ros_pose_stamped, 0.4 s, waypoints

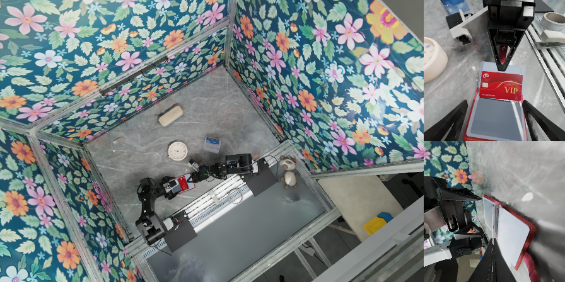R 164 84 38, 17 89 -42, -7 -41 -91, 2. L 187 165 45, -9 -79 -61, -99 10 2, 90. Camera 51 -19 1388, 18 -12 -98, -54 -84 0
right_pose: {position: {x: 0.1638, y: 0.0844, z: 0.0383}, orientation: {x: -0.839, y: 0.077, z: -0.050, w: 0.536}}
right_gripper: {position: 0.0019}
left_pose: {position: {x: 0.1868, y: 0.1645, z: 0.0451}, orientation: {x: 0.604, y: -0.664, z: 0.290, w: 0.332}}
left_gripper: {position: 0.0901}

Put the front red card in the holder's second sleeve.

right_pose: {position: {x: 0.1644, y: 0.0848, z: 0.0378}, orientation: {x: -0.839, y: 0.078, z: -0.049, w: 0.536}}
right_gripper: {position: 0.0007}
left_pose: {position: {x: 0.1758, y: 0.1622, z: 0.0451}, orientation: {x: 0.812, y: -0.437, z: 0.152, w: 0.356}}
left_gripper: {position: 0.0760}
